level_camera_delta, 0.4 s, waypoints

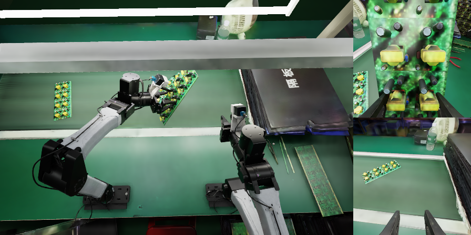R 195 618 264, -12 43 89, 99 2 13, 35. L -24 641 369, 89 37 28, 35 -14 -93, 66. Camera 859, 0 92 40, 100 0 0

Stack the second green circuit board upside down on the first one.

R450486510518496521499 L549493502507503479459
